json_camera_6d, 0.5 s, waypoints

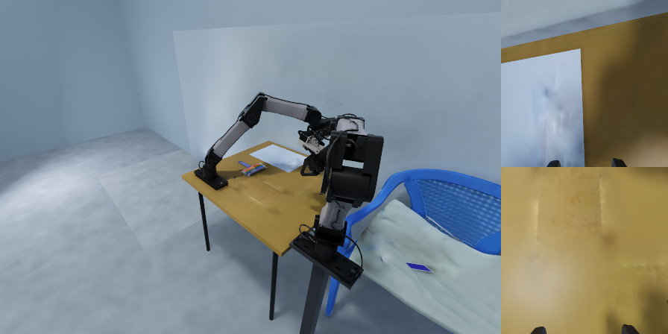R 207 11 828, -43 44 79, 74 -32 59, 49. L 298 -81 1137, 16 42 89, 60 68 -42, 34. Camera 598, 0 -87 -49
{"right": {"position": [0.207, 0.011, 0.828], "rotation": [-0.516, -0.835, 0.191, 0.742, -0.324, 0.587], "gripper": 0.049}, "left": {"position": [0.298, -0.081, 1.137], "rotation": [0.781, -0.607, 0.147, 0.605, 0.675, -0.422], "gripper": 0.034}}

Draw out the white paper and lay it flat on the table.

{"right": {"position": [0.207, 0.011, 0.828], "rotation": [-0.516, -0.835, 0.190, 0.742, -0.325, 0.586], "gripper": 0.050}, "left": {"position": [0.297, -0.093, 1.130], "rotation": [0.771, -0.618, 0.156, 0.613, 0.651, -0.447], "gripper": 0.034}}
